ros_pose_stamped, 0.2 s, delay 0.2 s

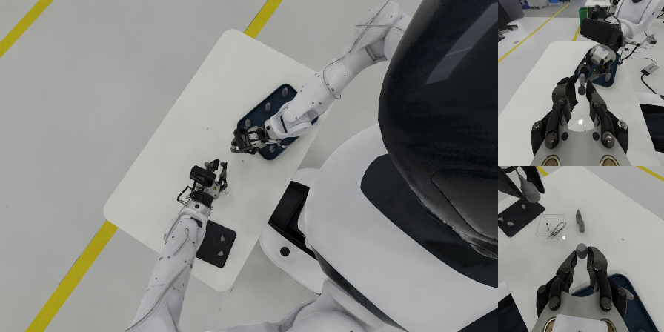R 371 -23 125, 53 66 -53, 78 -63 0, 19. L 364 63 208, 16 -96 -23, -99 -16 -2, 14. Camera 212 137 972, 10 -15 -98, -84 -54 0
right_pose: {position: {x: 0.3711, y: -0.0226, z: 0.1247}, orientation: {x: -0.787, y: -0.378, z: -0.439, w: 0.211}}
right_gripper: {position: 0.0192}
left_pose: {position: {x: 0.3643, y: 0.0627, z: 0.2076}, orientation: {x: 0.594, y: -0.511, z: 0.478, w: 0.396}}
left_gripper: {position: 0.0141}

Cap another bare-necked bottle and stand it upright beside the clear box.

right_pose: {position: {x: 0.3707, y: -0.0203, z: 0.1245}, orientation: {x: -0.787, y: -0.378, z: -0.439, w: 0.213}}
right_gripper: {position: 0.0000}
left_pose: {position: {x: 0.3658, y: 0.0198, z: 0.1911}, orientation: {x: 0.597, y: -0.434, z: 0.547, w: 0.395}}
left_gripper: {position: 0.0000}
